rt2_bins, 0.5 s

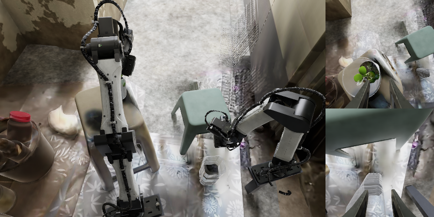R 206 -163 256, 26 -9 -96, -28 -96 1, 39. L 424 217 667, 51 -20 -84, -50 -86 -10, 33. Camera -163 238 1264, 53 -15 -84, -27 -96 0

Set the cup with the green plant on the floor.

0 128 128 128 128 128 128 147 136 127 94 128 128 129 168
